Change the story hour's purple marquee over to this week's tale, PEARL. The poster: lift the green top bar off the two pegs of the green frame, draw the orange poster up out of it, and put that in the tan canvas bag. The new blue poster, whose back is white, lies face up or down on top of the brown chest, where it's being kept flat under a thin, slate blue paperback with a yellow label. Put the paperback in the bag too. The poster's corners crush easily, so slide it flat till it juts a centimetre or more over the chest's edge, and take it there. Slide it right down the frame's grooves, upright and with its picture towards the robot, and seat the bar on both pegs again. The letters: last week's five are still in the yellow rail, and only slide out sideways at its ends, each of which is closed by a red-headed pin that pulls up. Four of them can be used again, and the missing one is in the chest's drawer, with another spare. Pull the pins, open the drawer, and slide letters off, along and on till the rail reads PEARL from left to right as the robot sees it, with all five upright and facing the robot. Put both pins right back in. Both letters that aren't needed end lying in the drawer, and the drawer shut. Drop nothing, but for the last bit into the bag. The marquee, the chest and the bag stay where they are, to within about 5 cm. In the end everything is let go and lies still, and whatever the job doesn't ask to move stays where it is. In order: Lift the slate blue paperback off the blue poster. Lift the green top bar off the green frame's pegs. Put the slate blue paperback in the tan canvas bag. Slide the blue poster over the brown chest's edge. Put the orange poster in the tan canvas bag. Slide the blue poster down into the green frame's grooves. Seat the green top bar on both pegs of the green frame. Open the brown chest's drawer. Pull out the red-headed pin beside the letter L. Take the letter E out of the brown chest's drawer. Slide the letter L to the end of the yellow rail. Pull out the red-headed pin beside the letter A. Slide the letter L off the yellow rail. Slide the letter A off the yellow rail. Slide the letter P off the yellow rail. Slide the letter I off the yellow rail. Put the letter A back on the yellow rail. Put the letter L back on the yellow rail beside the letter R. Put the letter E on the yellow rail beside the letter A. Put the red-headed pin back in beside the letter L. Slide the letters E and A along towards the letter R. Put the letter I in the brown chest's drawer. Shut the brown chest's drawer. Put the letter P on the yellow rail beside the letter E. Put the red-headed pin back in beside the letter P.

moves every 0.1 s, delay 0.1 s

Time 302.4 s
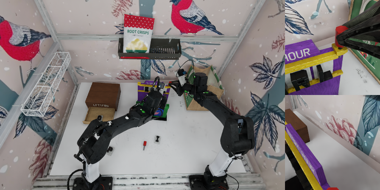C551 R544664410427532560564500577016 L532667391541536584590497457040

R500506501 L492536469470494513500
R499503500 L491538467470494514500
R499501500500500500514 L491540466469493514500
R500501500499500500514 L491544465469494515500
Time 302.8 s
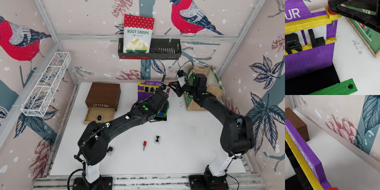C551 R544665410427532560564500577016 L532671382535558574592494461040

R500501500499500500513 L491549463468494516500
L489551460467494516500
L489549459467494515500
L489546458468494515500
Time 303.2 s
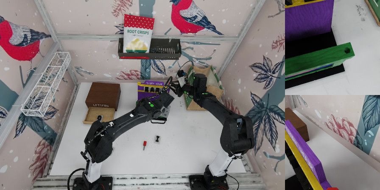C551 R544665410427532560564500577029 L531680373525578557594494467040

L488546458468495515500
L488546457468495515500
L487547456468495515500
L488547455468495515500
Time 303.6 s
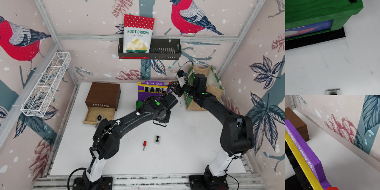C551 R544666410427532560564500577029 L531689363516592535596494473040

L488544457469495514500
L489539460472495513500
L489532465476496512500
L490526469479496511500
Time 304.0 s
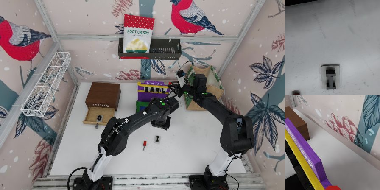C551 R544666410427533560564501577029 L530700354507599511597495478040

L491522473482497510500
L491520476485497509500
L491518478486498509500
L491517480488498509500
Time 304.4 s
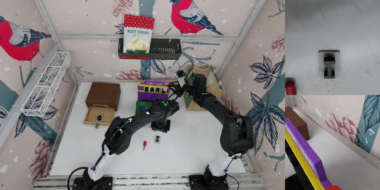C551 R544666410427533560564501577029 L529704349504600499598496481040

L491517482488498509500
L491517483488499509500
L492515484489499508500
L492513486491499508500
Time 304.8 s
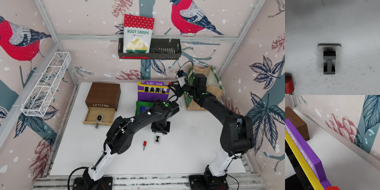C551 R544666410427533560564501577029 L529707346502600493598497482040

L491510488493499507500
L491508489494499507500
L492507490494499507500
L491508490494499507500
L492507490494499507500
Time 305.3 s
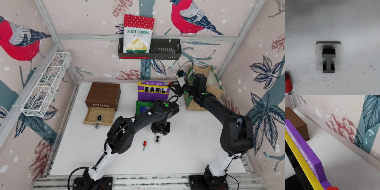C551 R544666410427533560564501577029 L529707346501600491598497482040

L492508490494499507500
L492508490494499507500
L492508491495500506500
L493506493496500505500
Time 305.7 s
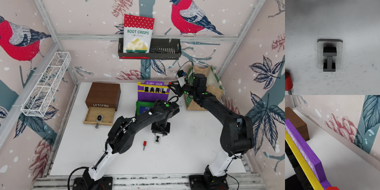C551 R544666410427533560564501577029 L529708345499599488598499483040

L495502496498500503500
L497500498
hold
hold
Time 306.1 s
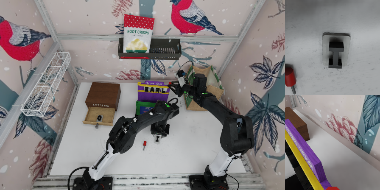C551 R544666410427533560564501577029 L527709343495599485598502483040

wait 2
R505493494 L500513500500502500500
R509485489501500500500 L500527499500503500500
R512482485 L501537499500504500500
R515478482 L503539500500504499500
R518475479 L506529503502504498500
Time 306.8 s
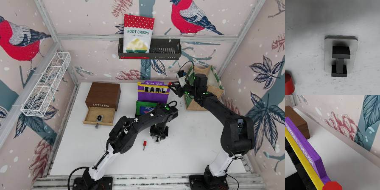C551 R545665409427534560564502577029 L526715342493598484598504482040

R518479477 L506520504502503497500
R517486476 L504513504502503498500
R514491477 L503510503501502498500
R511495479 L501509501
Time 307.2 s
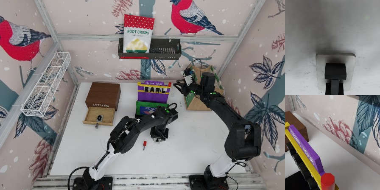C551 R551658406428531562565500576029 L527720342495599485598502481040

R508496482 L499509500
R506497483 L498509500
R504499486 L499511500
R502500488 L499513501
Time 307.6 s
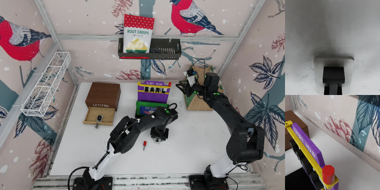C551 R554656404427532561564500576029 L528721342496599486598502481040

R501500489 L499514501
R501500490 L499512500
R501500490 L499510500
R501501491 L499507501
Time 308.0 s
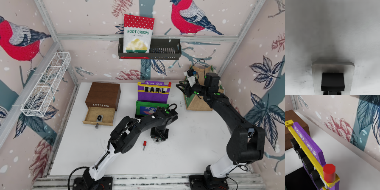C551 R554657403427532561564501577029 L528723342496599486598502481040

R501501494 L499506501
R501499497 L499506501
L499505501
L499504501
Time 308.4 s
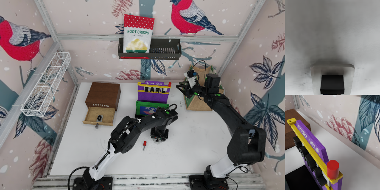C551 R554657402427532560564501577029 L528723342495599485598502480040

L499504501
L499503501
L499503500
L499503500
R500498499 L499502500
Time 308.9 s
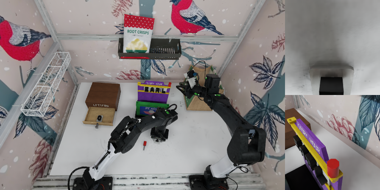C551 R554658401427533560563501577029 L528724343496599486598501479040

hold
hold
hold
hold
L500500500500500500460
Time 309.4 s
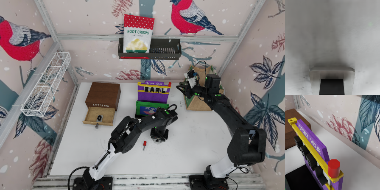C551 R554657401427532560563500577029 L528724342495599485598502479040

L500500500500500500460
L500500500500500500481
L500500500500500500484
L500500500500500500484
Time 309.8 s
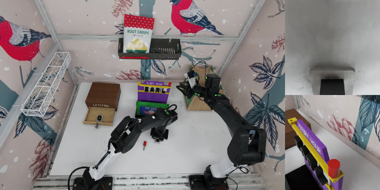C551 R554657401427532560563500577029 L528724342495599485598502479017

L500500500500500500484
L500476502502500498490
L501452505503500497490
L487449506502504497490
L474450507502509497490
L463461504501511499490
L455472505500513500490
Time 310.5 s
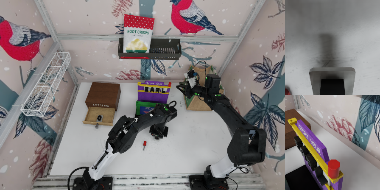C551 R554657401427532560563500577029 L525716344496599486597500475017

L455481507501516500490
L454486510502519500490
L455485513504520498490
L457484516505521497490
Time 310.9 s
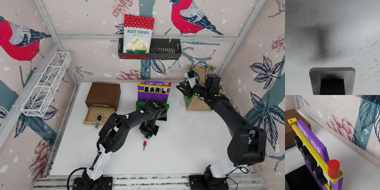C551 R554657401427532560563500577029 L509714344492598482593501463017

L457484516506521496490
L472484514506516496490
L472486514506517497490
L470486515505518497490
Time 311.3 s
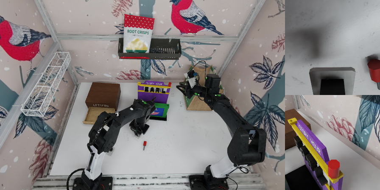C551 R554657401427532560563500577029 L496713346490598483586500449017

L462487515505520497490
L457486519505520498490
L457485521506522498490
L464486519505522498490
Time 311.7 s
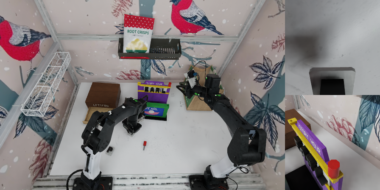C551 R554657401427532560563500577029 L484713349489598484577498436017

L464487520505523498490
L463487522505524498490
L467487520505522498490
L468487524504523498490
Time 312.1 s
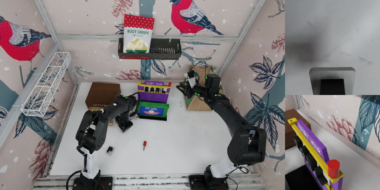C551 R554657401427532560563500577029 L472713354488598486563497423017

L468488527504525498490
L474489525504522499490
L473489530505523499490
L473489533505525499490
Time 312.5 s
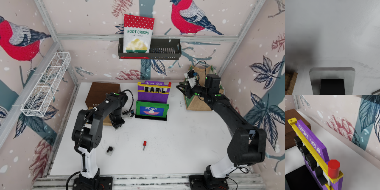C551 R554657401427532560563500577029 L461712359487598488547496412017

L480491528504521499490
L476492530503522499490
L475492532503524499490
L481492527503520499490
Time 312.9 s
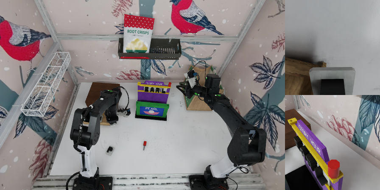C551 R554657401427532560563500577029 L453712366486599492529496404017

L477494529503521500490
L476496530502523500490
L481496527503519500490
L483505521502516500490
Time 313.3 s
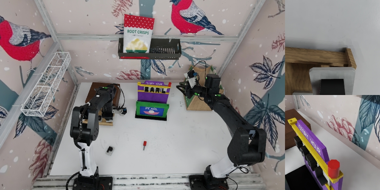C551 R554657401427532560563500577029 L445712373486599494510496401017

L488511514502513500490
L491515512501511499490
L493512509501508500490
L495511506501504500490
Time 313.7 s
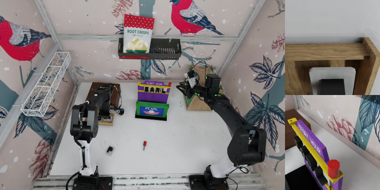C551 R554657401427532560563500577029 L441716377485599496498495400017

L499510505502503500490
L500510504
L500510503
L500509504
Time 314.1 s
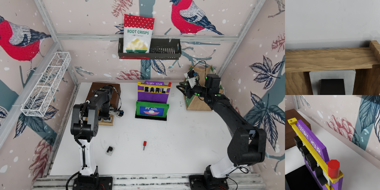C551 R554657401427532560563500577029 L441720377485599496495495400017

L501507504
L500504504
L500501503
L499500505503500500490
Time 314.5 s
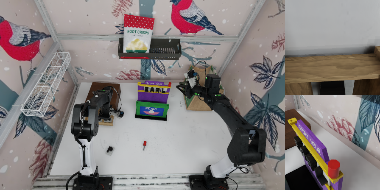C551 R554657401427532560563500577029 L441722377485599497495496400017

L499498506503500500490
L499498506503500499490
L499498506503500500490
L499498506503500500490
L499498506503500500490
L499498506503500499490
L499498506503500499490
L499498505503500500490
L499498504
L500498500
L500498500
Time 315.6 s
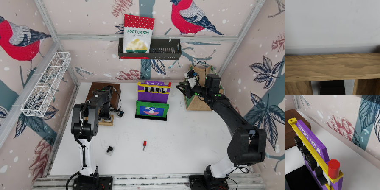C551 R554657401427532560563500577029 L440722379485599499494498400017

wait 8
L500498500500500500518
L500498500500500500518
L500498500500500500516
hold
L500498499
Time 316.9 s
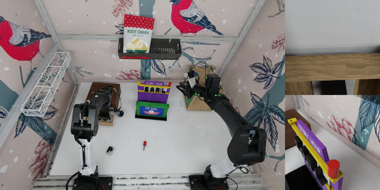C551 R554657401427532560563500577029 L440722379485599499494498400034

hold
L500485501502500500500
L500471504503500499500
L500466503
L500465503
L493464498501497498511
L486462493500494496511
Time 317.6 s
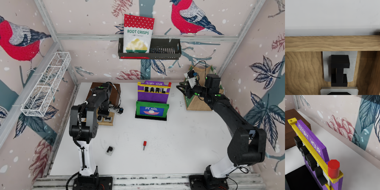C551 R554657401427532560563500577029 L440713380486599503495502400036

L474474489502488493507
L467487486504484491500
L475499487503487491500
L483506491504486490500
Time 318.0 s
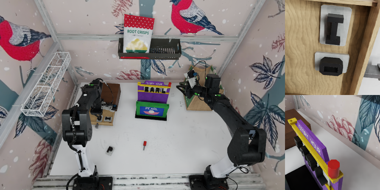C551 R554657401427532560563500577029 L430705377489599504507505400045

L490507497507484488500
L492505497510481487500
L491501498512479486500
L493499500514478486500
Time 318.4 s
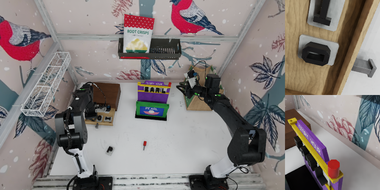C551 R554657401427532560563500577029 L424708371496600506524507403045

L496500502514478486500
L499501503513478486500
L499500504513477486500
L499500504514477485500
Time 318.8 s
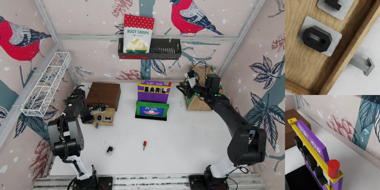C551 R554657401427532560563500577029 L421709368503599516546513412045

L499499503514477485500
L499499503514477485500
L500498504514477486500
L500498505515477486500
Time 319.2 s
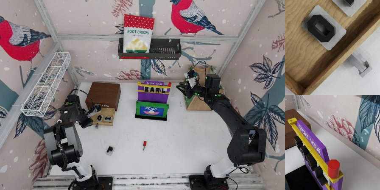C551 R554657401427532560563500577029 L419710364508596527566515427045

L500497505515477486500
L500496506515476486500
L500496507515476486500
L502496507516477486500
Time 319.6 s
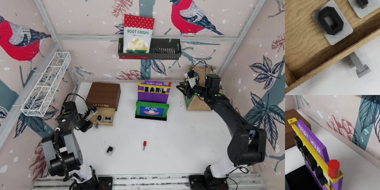C551 R554657401427532560563500577029 L419711361510592538583514446045

L503495506516477486500
L506494506516477487500
L509493507516477487500
L519496508516476487500
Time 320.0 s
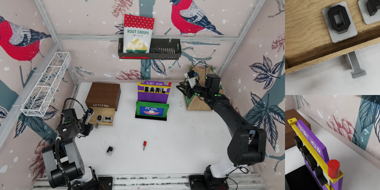C551 R554657401427532560563500577029 L420713357508586550594509468045

L527498509515477487500
L522497511513483491500
L510502515510486494500
L500506518509488496500
